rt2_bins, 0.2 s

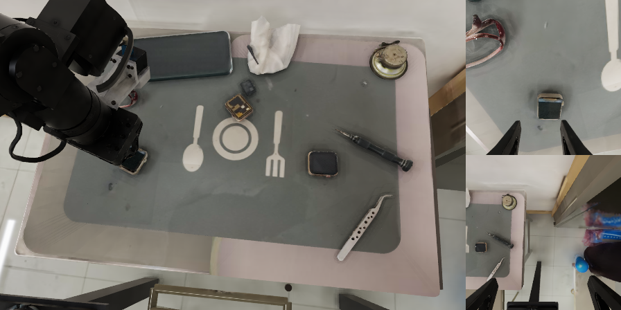R 276 -353 310, 45 2 -89, 2 -100 -1, 95. L 267 211 55, 3 -1 -100, -35 -94 -1, 44. Camera 130 15 506, 28 6 -96, 8 -100 -4

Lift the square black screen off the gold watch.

0 128 128 128 128 128 128 0 127 127 124 128 128 127 139
